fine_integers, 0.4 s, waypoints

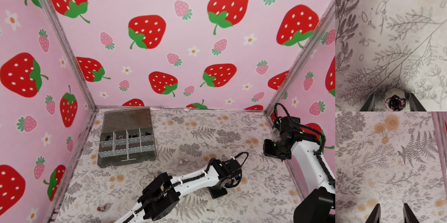R 357 -394 161, 31 -8 -95, -25 -97 0, 31. L 233 -156 14, 4 -12 -99, -95 -32 0, 46. Camera -55 53 890, 67 2 -75, 3 -100 0
35696,-39387,16052,30312,-3770,5069,3136,23292,-15571,1400,24925,-17806,1640,4591

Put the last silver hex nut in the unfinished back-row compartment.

35696,-39387,16052,30307,-3785,5084,3143,23159,-15881,1489,24822,-17834,1697,4608
